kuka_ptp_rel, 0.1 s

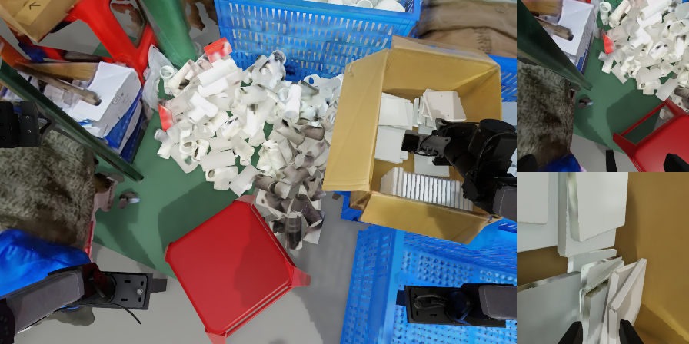R joints 2 90 35 20 -1 -90, 408 -380 70, 81 5 -58, 58 1 82, 28. L joints 13 76 99 -83 7 11, 277 447 311, 50 0 -87, 2 -100 1, 92. Camera 46 27 794, 31 3 -95, 4 -100 -2

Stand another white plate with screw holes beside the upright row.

R: PTP_REL {A1 -0.07, A2 0.73, A3 0.48, A4 -0.15, A5 -0.20, A6 -0.25}
R: GRIP(29.5)
